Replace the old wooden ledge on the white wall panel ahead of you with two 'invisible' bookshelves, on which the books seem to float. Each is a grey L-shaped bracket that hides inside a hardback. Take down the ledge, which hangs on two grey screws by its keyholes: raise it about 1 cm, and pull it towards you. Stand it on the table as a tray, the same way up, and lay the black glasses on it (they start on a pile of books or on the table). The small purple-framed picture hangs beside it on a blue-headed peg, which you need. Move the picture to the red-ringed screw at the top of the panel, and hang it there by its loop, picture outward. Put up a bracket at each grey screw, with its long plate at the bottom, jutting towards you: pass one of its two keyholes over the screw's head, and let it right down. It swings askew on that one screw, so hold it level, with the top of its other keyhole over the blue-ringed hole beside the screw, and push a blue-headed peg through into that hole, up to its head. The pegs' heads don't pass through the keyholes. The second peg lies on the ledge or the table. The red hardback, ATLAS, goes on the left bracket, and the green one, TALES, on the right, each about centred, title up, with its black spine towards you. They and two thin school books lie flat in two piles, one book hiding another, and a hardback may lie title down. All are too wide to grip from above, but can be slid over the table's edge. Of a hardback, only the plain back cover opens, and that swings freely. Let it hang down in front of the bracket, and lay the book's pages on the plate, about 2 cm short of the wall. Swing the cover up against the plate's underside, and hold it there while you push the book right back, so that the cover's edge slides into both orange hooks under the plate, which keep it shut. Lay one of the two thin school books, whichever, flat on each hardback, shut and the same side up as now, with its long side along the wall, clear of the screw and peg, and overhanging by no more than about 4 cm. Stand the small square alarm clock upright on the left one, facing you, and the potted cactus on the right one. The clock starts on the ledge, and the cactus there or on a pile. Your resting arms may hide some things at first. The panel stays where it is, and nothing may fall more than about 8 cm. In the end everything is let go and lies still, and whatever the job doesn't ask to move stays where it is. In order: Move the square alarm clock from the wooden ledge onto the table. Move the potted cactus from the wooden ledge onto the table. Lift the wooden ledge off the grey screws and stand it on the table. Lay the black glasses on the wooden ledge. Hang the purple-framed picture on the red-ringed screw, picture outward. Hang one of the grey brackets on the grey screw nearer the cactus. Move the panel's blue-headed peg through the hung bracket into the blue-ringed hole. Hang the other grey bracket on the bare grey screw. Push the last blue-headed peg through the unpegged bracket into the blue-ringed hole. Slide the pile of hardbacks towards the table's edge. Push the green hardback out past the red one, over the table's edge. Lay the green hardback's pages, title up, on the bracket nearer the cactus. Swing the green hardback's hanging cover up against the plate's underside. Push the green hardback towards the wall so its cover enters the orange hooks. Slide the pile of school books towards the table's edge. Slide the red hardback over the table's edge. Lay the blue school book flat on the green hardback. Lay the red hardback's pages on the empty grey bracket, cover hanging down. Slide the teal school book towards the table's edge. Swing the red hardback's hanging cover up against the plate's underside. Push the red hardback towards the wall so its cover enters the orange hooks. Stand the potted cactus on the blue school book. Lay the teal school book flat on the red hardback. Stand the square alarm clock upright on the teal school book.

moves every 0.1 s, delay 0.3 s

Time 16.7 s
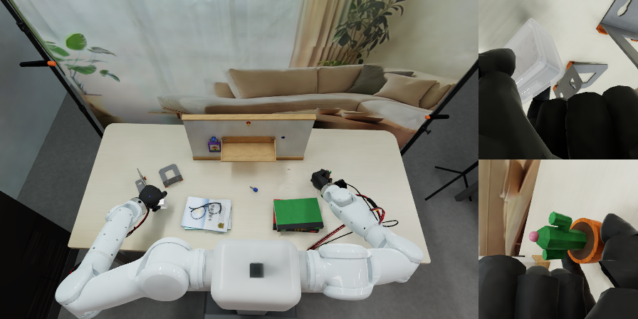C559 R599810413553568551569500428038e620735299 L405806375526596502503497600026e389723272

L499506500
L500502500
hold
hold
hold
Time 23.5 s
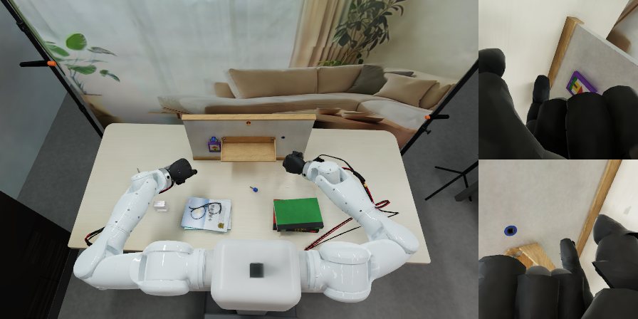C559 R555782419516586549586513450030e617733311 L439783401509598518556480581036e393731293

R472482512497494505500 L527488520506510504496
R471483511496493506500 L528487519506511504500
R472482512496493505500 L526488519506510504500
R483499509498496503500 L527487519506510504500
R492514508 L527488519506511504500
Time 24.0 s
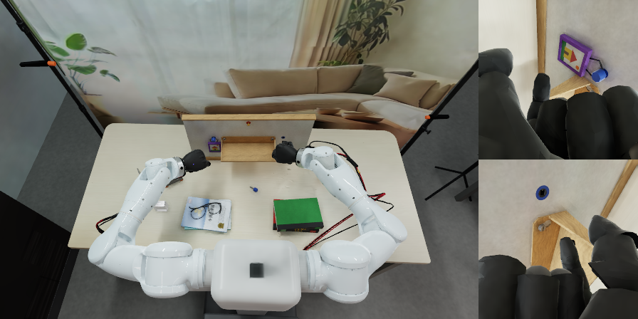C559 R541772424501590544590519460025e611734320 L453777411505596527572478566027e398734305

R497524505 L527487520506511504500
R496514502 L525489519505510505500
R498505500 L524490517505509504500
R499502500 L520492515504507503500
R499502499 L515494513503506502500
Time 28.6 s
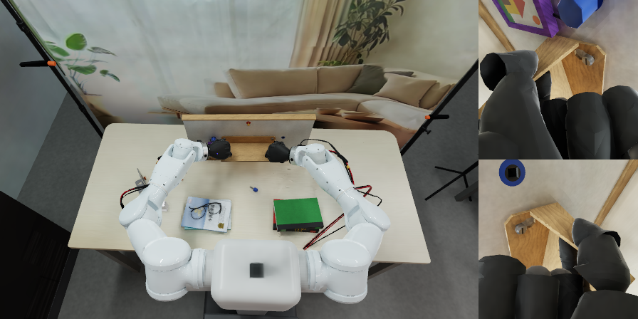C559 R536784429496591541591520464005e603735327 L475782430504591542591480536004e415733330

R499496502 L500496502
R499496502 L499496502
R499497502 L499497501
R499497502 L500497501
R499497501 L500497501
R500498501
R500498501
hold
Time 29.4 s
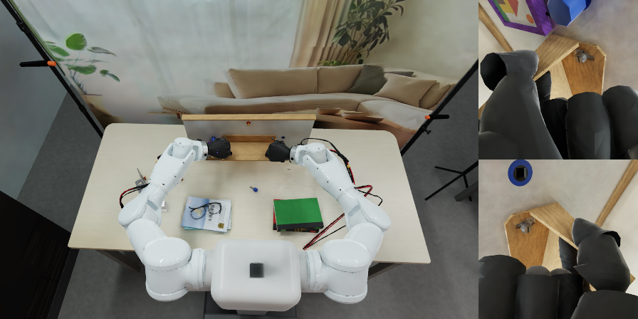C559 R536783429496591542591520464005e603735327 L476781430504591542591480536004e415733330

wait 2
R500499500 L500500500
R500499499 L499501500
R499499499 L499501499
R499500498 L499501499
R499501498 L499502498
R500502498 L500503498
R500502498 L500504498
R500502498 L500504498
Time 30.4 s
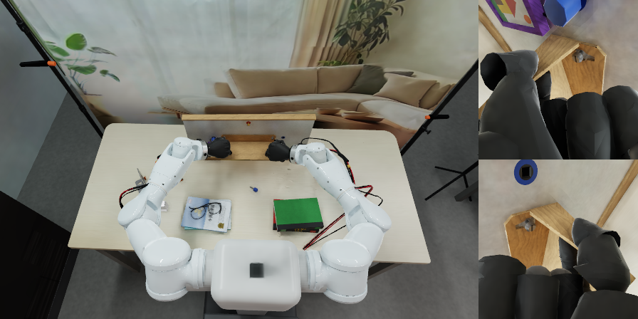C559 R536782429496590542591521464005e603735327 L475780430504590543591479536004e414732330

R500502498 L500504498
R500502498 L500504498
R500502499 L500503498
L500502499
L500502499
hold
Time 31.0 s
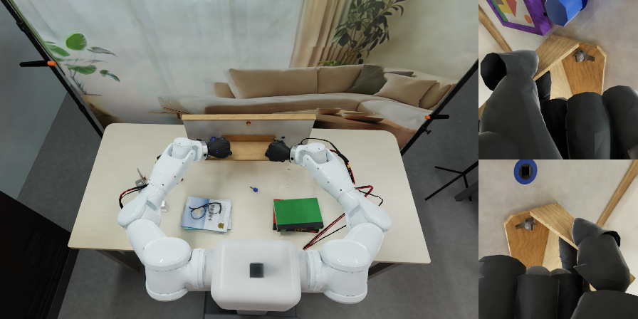C559 R536782429496591542591521464005e603735327 L475781430504590543591479536004e414733329

hold
R500501499
hold
L500501499
R500500499
R500500498 L500501499
hold
R500500498 L500500499
L500500499
R500499499 L500500498
R501499498
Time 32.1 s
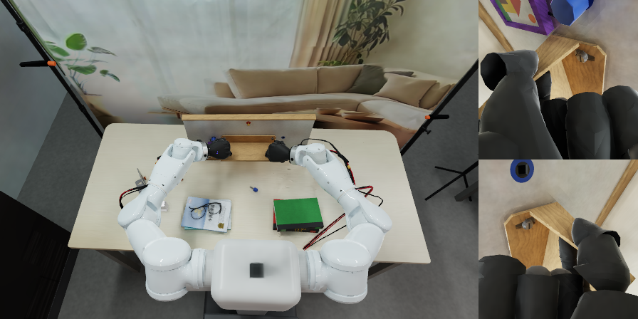C559 R535782428496591542591521464005e604735326 L475781430504591542591479536004e414733329

R501499497 L501499498
R501499497 L500499498
R501499496 L500499497
R500500496 L501499496
R500500498 L500499496
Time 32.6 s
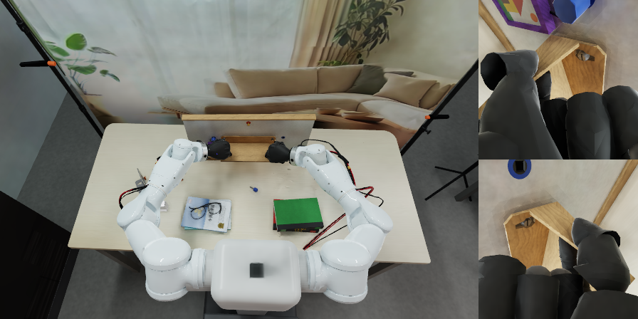C559 R535782427496591542591521464004e604735325 L475781429503590542591480536004e413733328

L500499496
L501499497
hold
hold
hold
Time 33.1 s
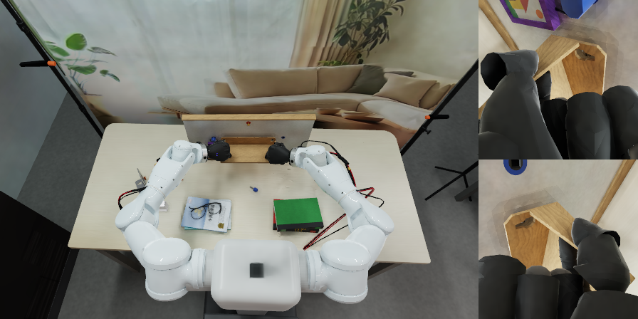C559 R535782426496591542591521464004e605736324 L475782427503591542591480536003e412733327

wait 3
R501504494 L500503494
R501509488 L500506489
R500522491 L500520492
R500533497 L500531498
R500529498 L500528499
R500530499 L499529500
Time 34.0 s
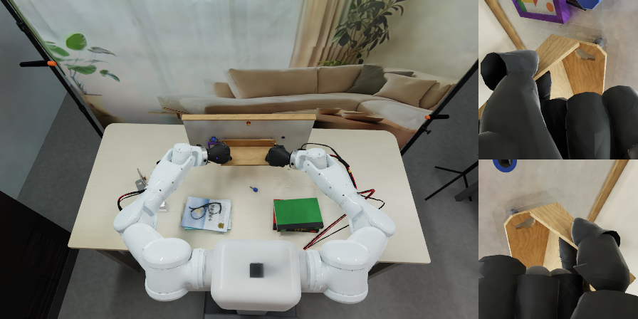C559 R536785424496590543591521464004e605737323 L476784424504590543591479536003e412735325

R499533502 L499533503
R499529499 L498529501
R499529500 L498528502
R499531503 L499530504
R499528502 L498527503
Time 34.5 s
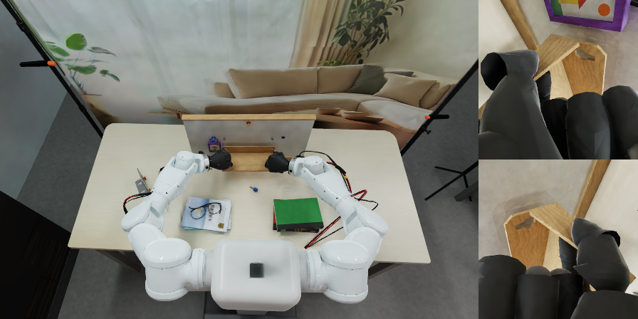C559 R536800424496591542591521464004e601740324 L476799424504591542591479536003e417738326

R499522502 L498521504
R499519503 L498519504
R499518502 L498518503
R498515502 L498514503
R499512502 L498511503
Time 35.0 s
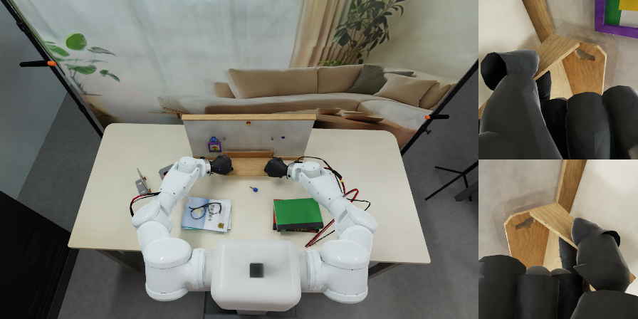C559 R536813425496591542591521464004e594743326 L476812426504591542591479536003e424740329

R499507501 L498506502
R499505500 L499505501
R499506500 L499506502
R499506500 L499506501
R498506500 L498505501
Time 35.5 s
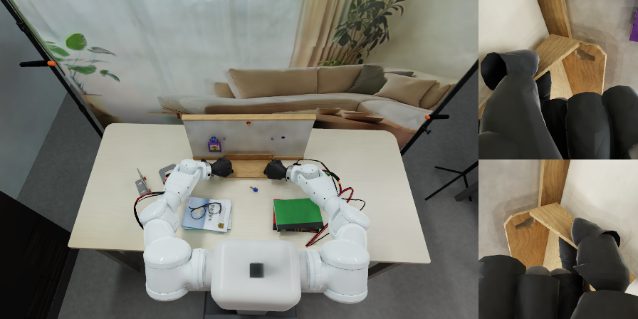C559 R536818426496591542591521463004e590744328 L476817427504591542591479536003e429741331

R498507500 L498506501
R499506500 L499506501
R499503500 L499503501
hold
hold
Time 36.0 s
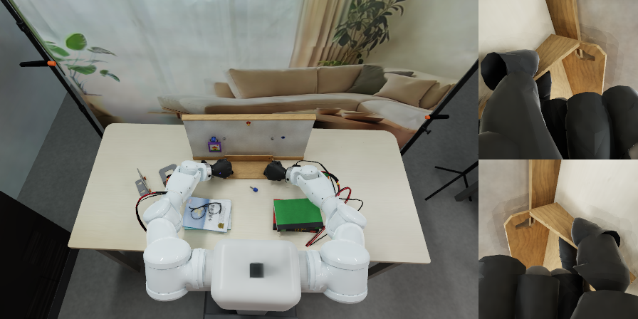C559 R536821426496591542591521463004e588744329 L476820426504591542591479536003e431741332

hold
R500498501500499500514 L499498502500501500514
R501496501500499500512 L498496503500500500512
R501495502500500500516 L498495503500500500517
R503495502500501500513 L498495502500500500513
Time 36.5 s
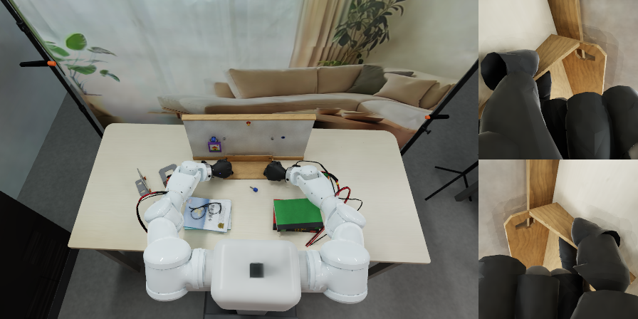C559 R536821426496591542591521464005e587744329 L476820427504591542591479536004e432741333

R503497502500501500506 L498496502500500500506
R503499501 L499498502
R502500500
R502500500
R503501500
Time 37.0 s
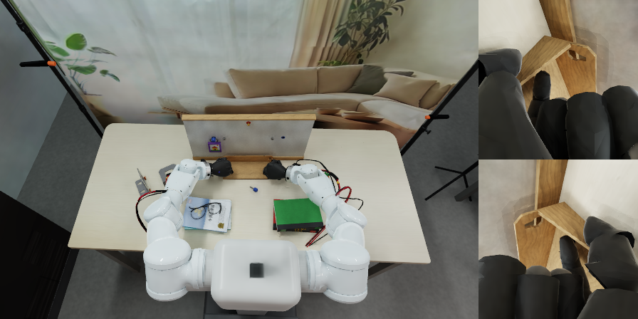C559 R535819427495591542591521464020e588744329 L475818428504591542591479535020e432741333

R503501500
R502501500
hold
hold
hold
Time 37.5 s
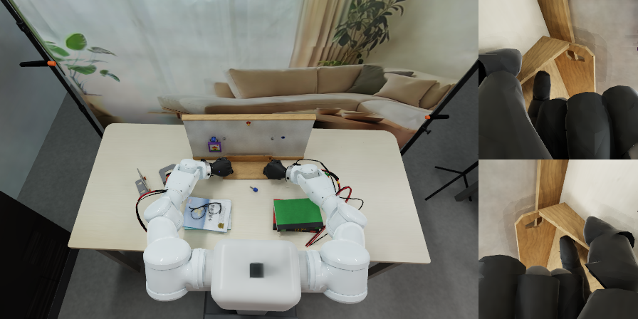C559 R536819427496591542591521464020e590743328 L475818428504591542591479535020e430740332

R501486496 L499486496
R501471492 L499472492
R500467484500495500500 L501473487500496498500
R499472475499490500500 L504481482498493496500
R501478475499490499500 L501488480497493496500
R501481473499490499505 L499490482498492496505
R501482469498488499505 L497493481497491496505
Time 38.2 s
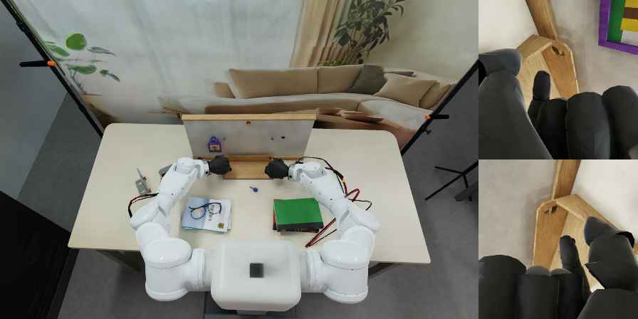C559 R537808421494591540593520469020e599741324 L473809423503592540588479543020e420741325

R503482468498487499500 L497496480496490496500
R501487480499492499500 L499496487498494497500
R501487481499492499500 L499496487498494497508
R501483473498489499500 L495495484497491497508
R505480471498488499500 L496496480497490496505
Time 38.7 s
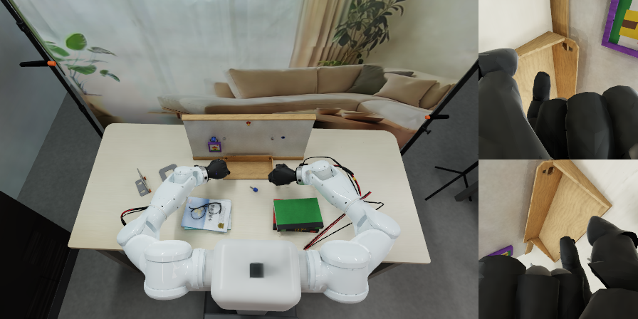C559 R539800407489593536597517485024e611735319 L471806415503594535579476557024e412744314

R502487481499492499500 L499497487498494497500
R502488481500492499508 L498496488498494497509
R502484473499489499508 L495494485497491497509
R504481470498488498500 L495495481497490496500
R502487481499492499500 L498496487499493497500
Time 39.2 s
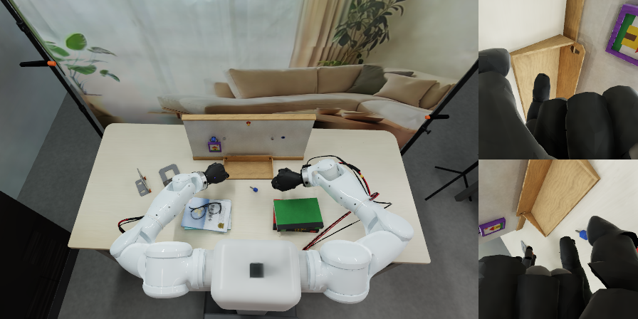C559 R540792395484594530599516501028e617729316 L468804408503595531568475569036e408745305

R502487481499492499500 L497496488498493498509
R503484473498489499500 L496494485497491497509
R503480470498488499500 L495494482497490496500
R502488481499493499500 L498496487498494497500
R502488481499492499500 L497496488498493498509
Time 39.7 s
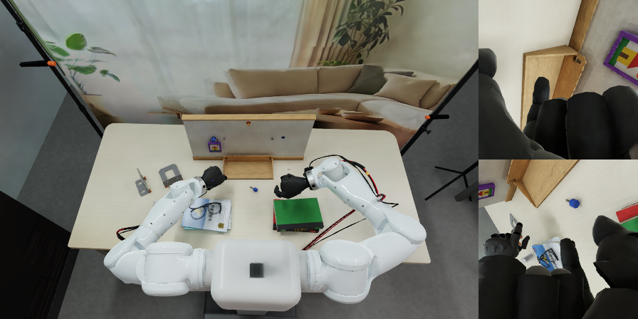C559 R542784382481595524597515518031e622724313 L466802401503597526554476581047e405745297

R503484473498489499500 L495495485497490497509
R504481470499488499500 L495495481497490496500e492494483
R502488481500492499500 L497496488498494497500e493494490
R500495493 L496495483497491497509
R499499498 L492492476496485495509
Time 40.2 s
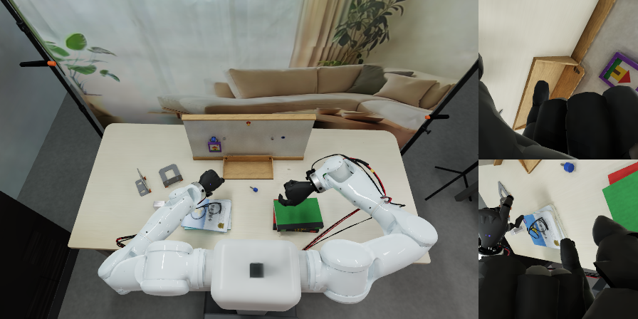C559 R544776369479596517593514534031e626719310 L463800393506598521538478590055e403744288

L493492471495484494509
L492491471494484494506
L492491471494484494500
Re501494503 L492491472495484494500
Re501493503 L493494473495485494500
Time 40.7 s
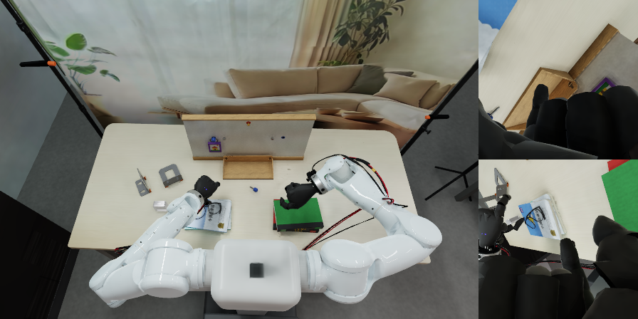C559 R544775367479596517592514536031e627717309 L459797382510598515513484598067e400741279

L494497477496487495500
L495498482497490496500
L498504490498495498500
L500508496
L500510498
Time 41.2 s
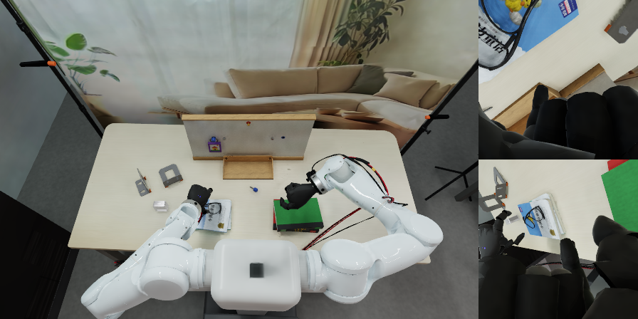C559 R544775367479596517592513537031e627715310 L455795370516598510487492599068e399739270

L500510498
L499509498
L500508499
L500508499499499500500
L500507499
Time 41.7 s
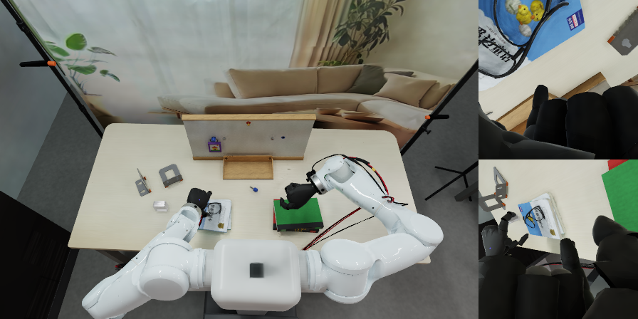C559 R544775367479596517592514537031e627715310 L455799369516598510486492599068e400739268

L500503499
Re501495502
Re501495502
hold
hold
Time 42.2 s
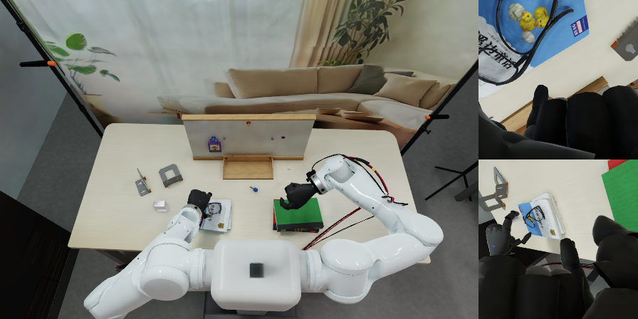C559 R544775367479596517592514537031e627715310 L454801369516598509485493599068e401740268

hold
hold
hold
hold
hold
L499509500500498500500
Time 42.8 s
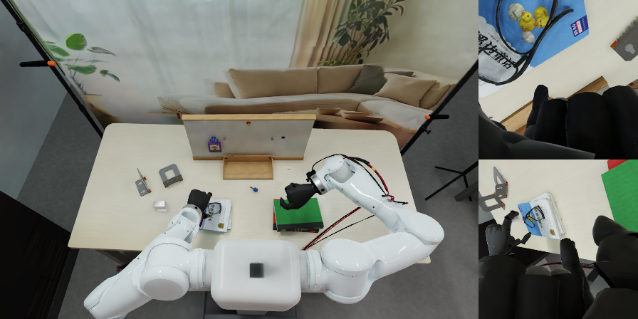C559 R544775367479596517592514537031e627714310 L455801369516598509485493599068e401740268

L498515500500497500500
L497516499500497500500
L497512501
L499511500
L499509501
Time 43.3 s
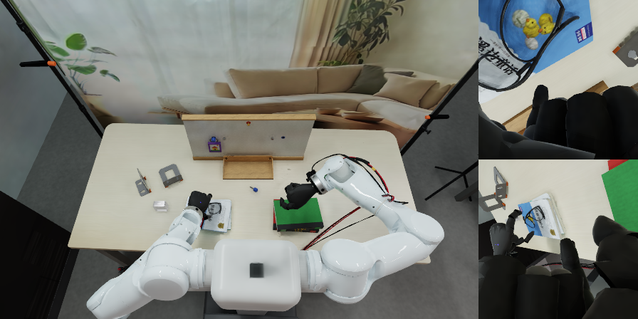C559 R544775367479596517592514537031e627714310 L454805369516598510482493598068e403742267

L499506501
L498506501
L498507501
L499508502
L499506502
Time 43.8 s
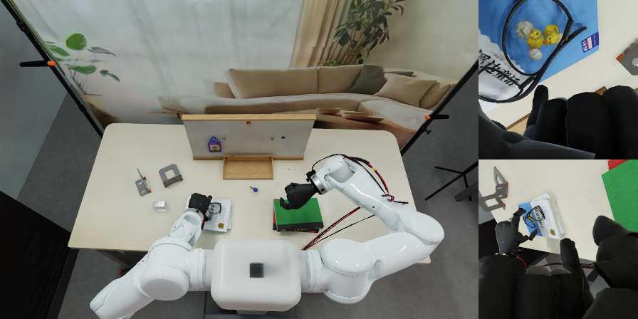C559 R544775367479596517592514537031e627714310 L454809368516598510482493598068e404743267

L499503501500499500479
L499501501500499500479
L499501501500500500493
hold
hold
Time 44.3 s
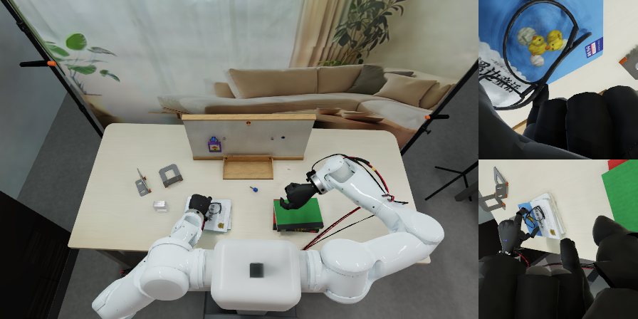C559 R544775367479596517592514537031e627714310 L454811369516598510481493598049e405744267

hold
hold
L500500500500500500477
L500500500500500500477
L500500500500500500485
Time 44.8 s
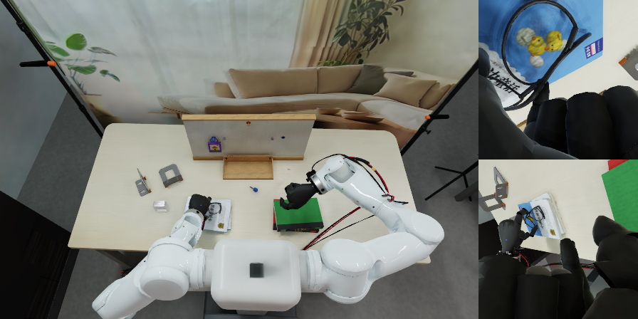C559 R544775367479596517592514537031e627714310 L454812369516598510481493598049e405744267

L500500500500500500485
L500500500500500500485
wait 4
L502487503
L505474506
L515478518501502500490
L522490526501503500490
L523498525
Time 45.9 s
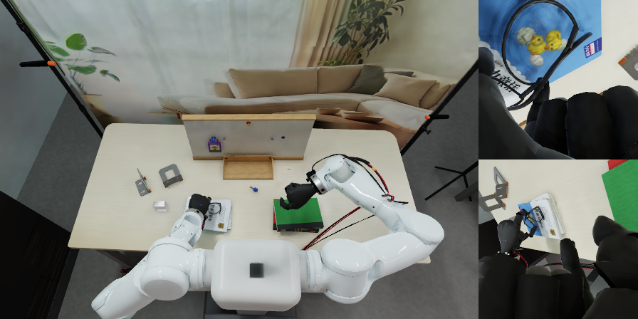C559 R544775367479596517592514537031e627714310 L455808369515598509481494598045e406745269

L522500525501502500490
L523500526500503499490
L521500525500503500490
L521499526
L523500527500502500490
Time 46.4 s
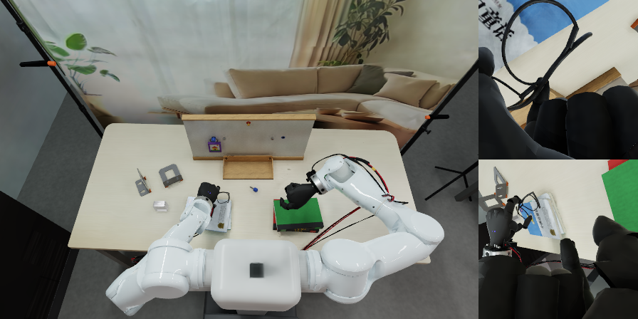C559 R544775367479596517592514537031e627714310 L466805382516598509486493599045e412752279

L522500525
L521500525500502500490
L523501526500503500490
L521500526500503501490
L521500525
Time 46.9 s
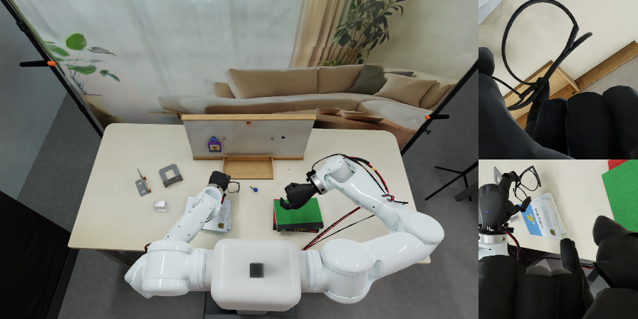C559 R544775367479596517592514537031e627714310 L477805395517598509489493599045e422757292

L523500527500502500490
L522501525
L520500525500502500490
L522500526500503501490
L521500526500503500490
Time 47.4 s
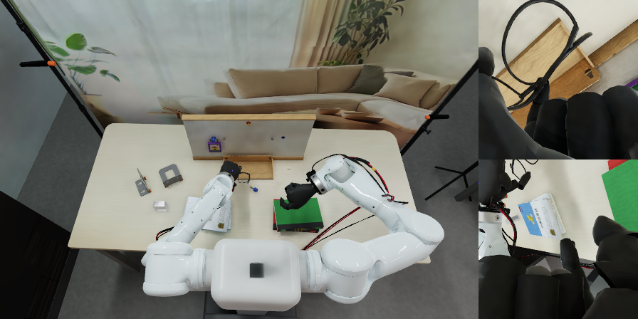C559 R544775367479596517592514537031e627714310 L489805409517598508493493600045e433759305

L520502523
L516504520500501501490
L514503516
L511503513500502500490
L508502509
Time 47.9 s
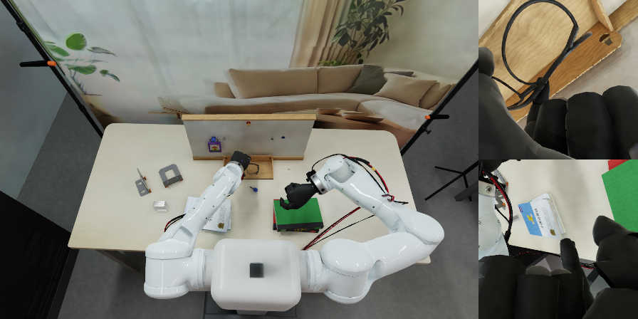C559 R544775367479596517592514537031e627714310 L500806421518598507498493600045e442757316

L503505505
L502508502
L501509500
L501508500
L501507501
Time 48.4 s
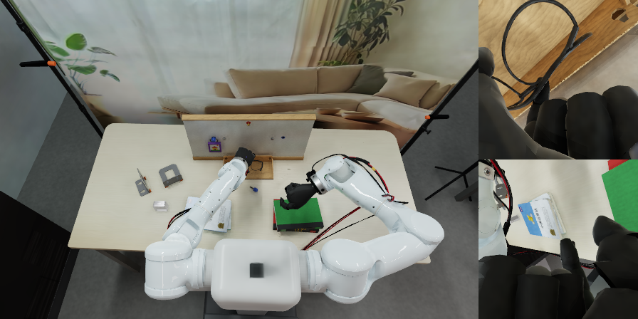C559 R544775367479596517592514537031e627714310 L503808425518598507500493600045e447755321

L501507501
L500505501
L500502500
hold
hold
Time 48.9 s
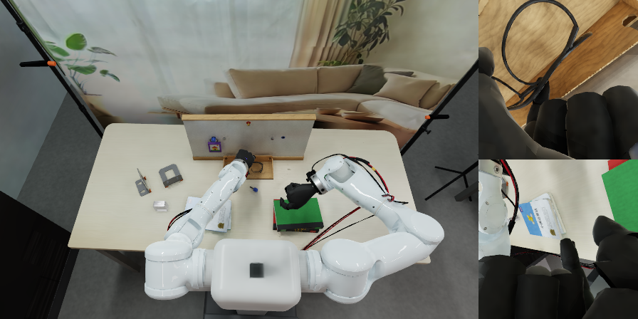C559 R544775367479596517592514537031e627714310 L503812425518598507500493600045e448755321

hold
L501504500502499502490
L501508500503498502490
L502510498501498502490
L500510498
L500508499
L498504500500500500505
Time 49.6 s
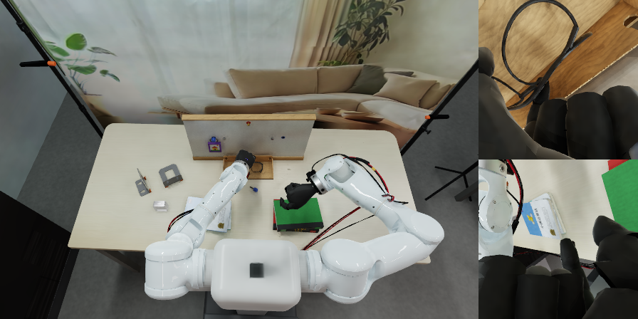C559 R544775367479596517592514537031e627714310 L503814425515598510497490599045e449755321

L497501500
L496500501500500500514
L497500500500500500505
L497499500500500500507
L497499500500500500508
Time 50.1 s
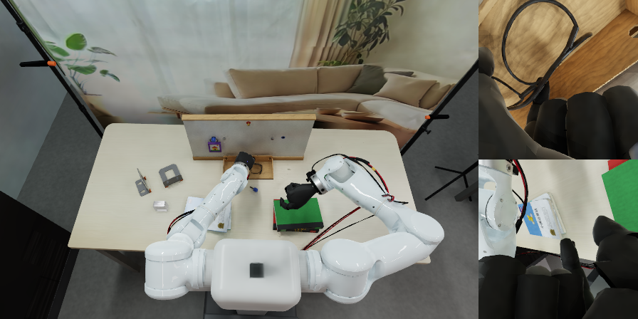C559 R544775367479596517592514537031e627714310 L502816425515598510497490600046e450755321

hold
hold
hold
hold
hold
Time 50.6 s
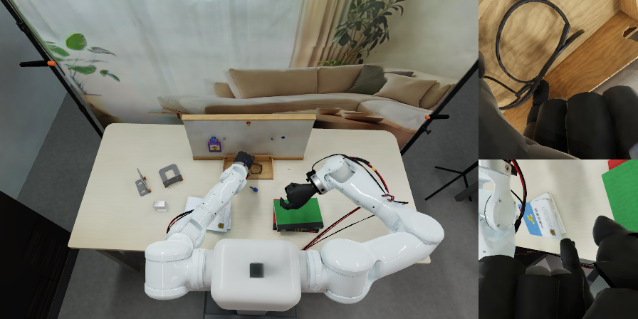C559 R544775367479596517592514537031e627714310 L501815425514598510497490599052e448755321

hold
L500485500
L500469500
L499463502504503502500
L496468501506507505500
L492481499508510508500
L491489499510513510500
L491494498509513511500
L491493498509513510500
